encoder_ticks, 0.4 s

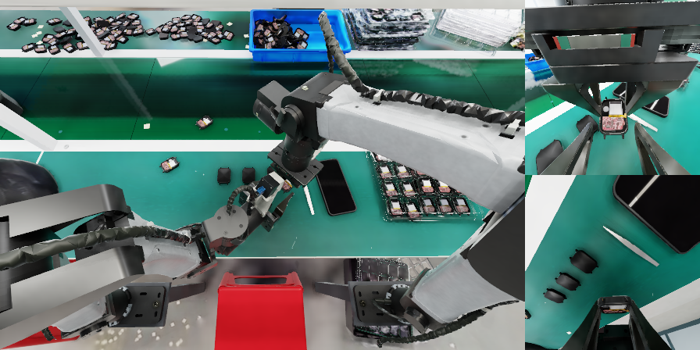R joints 41 110 87 -67 -2 85, 265 -71 95, -3 2 -100, -70 -72 1, 36. L joints -63 112 28 71 -17 -3, 243 -49 84, 69 -69 -22, -70 -71 -2, 54. Camera 57 -2 562, 42 -1 -91, 0 -100 1
2516,3302,3034,1284,2028,3019,36,1335,3322,2362,2861,1849,2012,54

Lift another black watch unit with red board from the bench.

2461,3285,3037,1264,2026,2946,0,1320,3274,2230,2938,1837,2006,55
